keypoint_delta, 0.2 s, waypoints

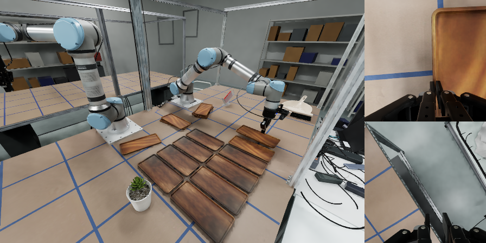R -967 243 790, -1 100 -1, -27 1 96, 22. L 538 535 804, 0 100 0, -73 0 -68, 6. Camera 592, 0 50 87, 100 0 0

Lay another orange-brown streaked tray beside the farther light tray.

R500500500501500496499500505 L518500516506500503496500497
